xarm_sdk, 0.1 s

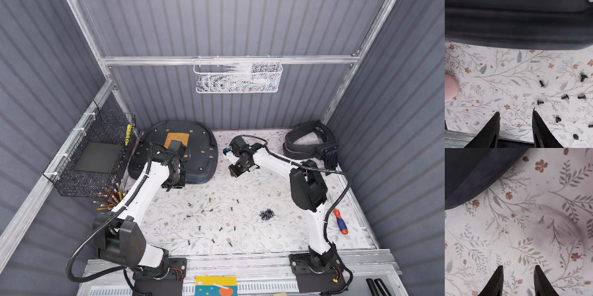R 398 -8 54, 21 27 -94, 64 -77 -8, 33. L 276 258 162, 19 12 -97, 0 -99 -12, 33. Camera -126 63 881, 64 -1 -77, -3 -100 -1
right.set_servo_cartesian([397.7, -7.8, 54.2, -175.0, -19.3, 38.1])
right.set_gripper_position(308)
left.set_servo_cartesian([276.3, 257.7, 161.7, -172.8, -11.0, -1.5])
left.set_gripper_position(313)

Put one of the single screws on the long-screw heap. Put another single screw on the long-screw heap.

right.set_servo_cartesian([367.5, -16.8, 63.0, -175.9, -15.6, 33.8])
right.set_gripper_position(312)
left.set_servo_cartesian([241.4, 237.1, 144.9, -174.9, -7.9, -1.8])
left.set_gripper_position(318)
